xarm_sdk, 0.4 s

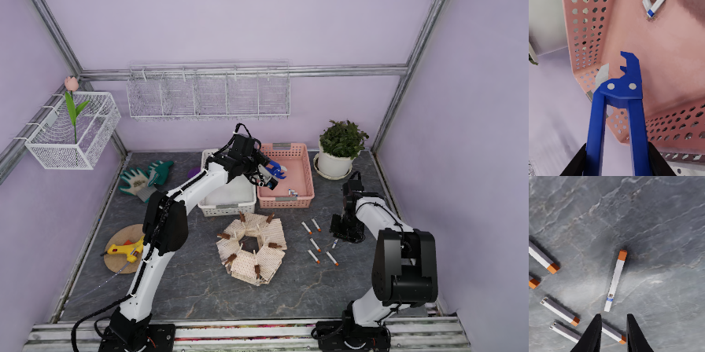R 279 -314 46, 8 4 -100, -32 -95 -6, 24. L 545 -65 131, 58 -52 -63, -29 59 -75, 48. Camera -136 -53 874, 64 -1 -77, -2 -100 0
right.set_servo_cartesian([279.2, -314.2, 45.7, -176.4, -3.8, -19.0])
right.set_gripper_position(221)
left.set_servo_cartesian([544.9, -64.9, 131.3, -129.9, 11.3, -140.8])
left.set_gripper_position(437)

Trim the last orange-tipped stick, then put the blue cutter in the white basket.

right.set_servo_cartesian([295.1, -319.0, 54.6, -179.1, -1.1, -29.1])
right.set_gripper_position(225)
left.set_servo_cartesian([544.9, -64.9, 131.2, -129.9, 11.2, -140.9])
left.set_gripper_position(426)
